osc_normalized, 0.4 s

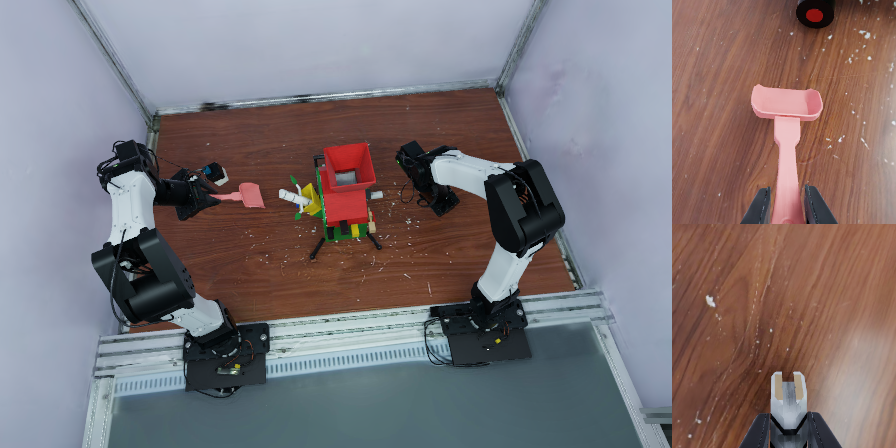R 296 -273 48, 15 -48 -87, -93 -37 4, 20. L 305 310 159, 34 -53 -78, -94 -28 -21, 18. Camera -199 45 936, 46 -2 -89, -9 -100 -2

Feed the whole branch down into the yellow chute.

[-0.003, -0.002, -0.107, -0.009, 0.011, -0.055, 0.59, -0.168, -0.224, -0.222, -0.259, 0.068, -0.134, 1.00]
